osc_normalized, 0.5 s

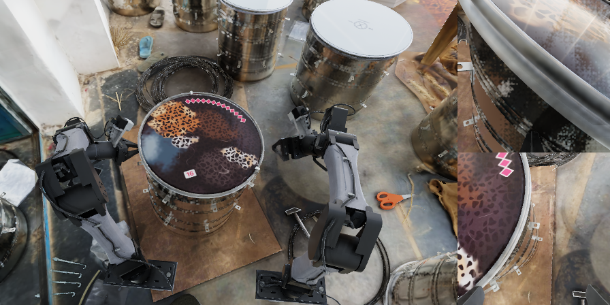R 394 -190 503, 48 50 -72, 51 -83 -24, 91. L 365 295 446, 46 -73 -50, -70 -65 29, 0. Camera -108 -26 1221, 53 2 -85, 8 -100 3

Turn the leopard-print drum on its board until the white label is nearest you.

[0.001, 0.000, 0.005, -0.002, 0.001, 0.000, -0.99, -0.251, -0.055, 0.022, 0.003, -0.044, 0.037, 1.00]
